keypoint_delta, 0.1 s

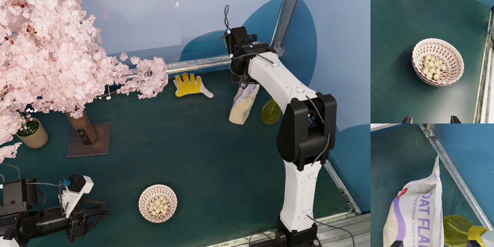R 235 610 661, 43 72 55, 90 -30 -32, 56. L -209 669 231, 78 49 39, 58 -32 -75, 34. Camera 807, 0 80 60, 100 -1 0

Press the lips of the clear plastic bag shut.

R497449475495499504496503503 L500500500502499497497501503
